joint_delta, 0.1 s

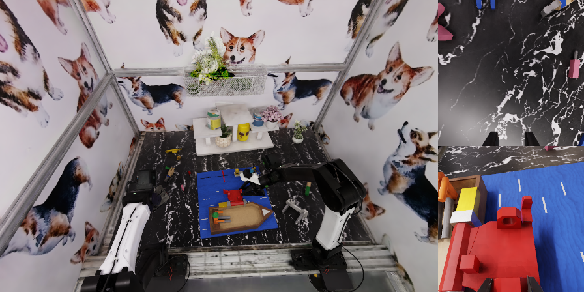R joints 21 106 54 -15 -56 -55, 275 -39 68, -12 85 -51, 99 7 -13, 24. L joints 5 55 39 -48 -3 -31, 225 330 118, 43 9 -90, 55 -81 18, 22. Camera -145 74 863, 66 -1 -75, -3 -100 -2

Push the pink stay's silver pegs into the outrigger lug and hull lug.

R500500500500500500476 L536494471552450402499
